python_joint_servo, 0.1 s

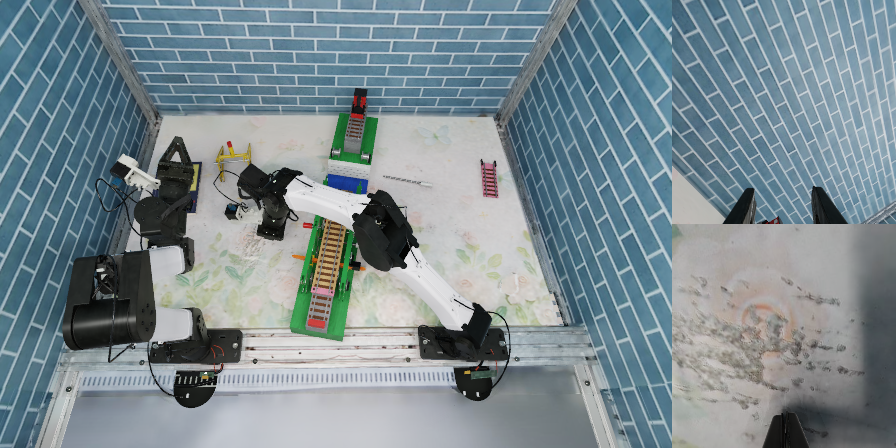R joints 56 147 129 -58 -6 -27, 294 166 19, 3 27 -96, 99 -12 0, 4. L joints 7 77 17 77 6 -68, 366 332 280, 95 2 30, -27 -40 88, 36. Camera -171 13 890, 49 -3 -87, -1 -100 2
right.servo_j([0.974, 2.571, 2.260, -1.005, -0.108, -0.472])
right.gripper.move(0.004)
left.servo_j([0.121, 1.350, 0.303, 1.345, 0.102, -1.190])
left.gripper.move(0.036)

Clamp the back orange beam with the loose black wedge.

right.servo_j([0.969, 2.548, 2.265, -1.009, -0.116, -0.474])
right.gripper.move(0.000)
left.gripper.move(0.037)
